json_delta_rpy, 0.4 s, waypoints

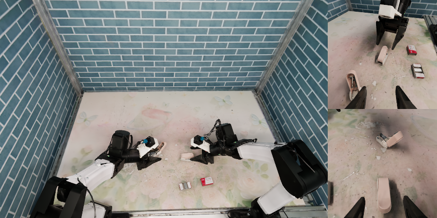R 267 -77 64, 12 82 -56, 99 -15 0, 55. L 237 91 120, 23 -88 -42, -97 -26 1, 43. Camera -142 87 880, 64 -3 -77, -3 -100 2

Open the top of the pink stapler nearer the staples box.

{"right": {"position": {"x": -0.2, "y": -0.2, "z": -15.5}, "rotation": {"roll": -0.3, "pitch": 0.1, "yaw": 0.3}}, "left": {"position": {"x": 0.2, "y": -0.1, "z": 0.1}, "rotation": {"roll": 0.4, "pitch": 0.5, "yaw": 0.1}, "grip": 0.48}}
